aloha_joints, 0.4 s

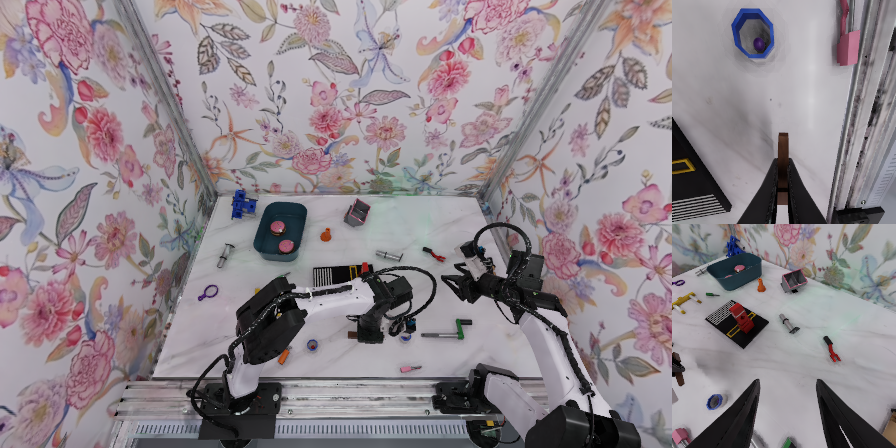R joints -14 55 40 -33 -40 -36, 271 -257 186, 64 51 -57, 62 -79 -1, 57. L joints -64 112 82 -59 6 31, 145 -31 61, -7 -6 -100, -99 8 7, 11. Camera -124 71 882, 63 -1 -77, 0 -100 1
[-1.116, 1.956, 1.434, -1.024, 0.103, 0.535, 0.11, -0.240, 0.963, 0.693, -0.582, -0.706, -0.633, 0.61]

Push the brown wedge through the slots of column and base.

[-0.992, 2.012, 1.560, -0.973, 0.305, 0.322, 0.00, -0.198, 0.915, 0.671, -0.562, -0.664, -0.531, 0.52]
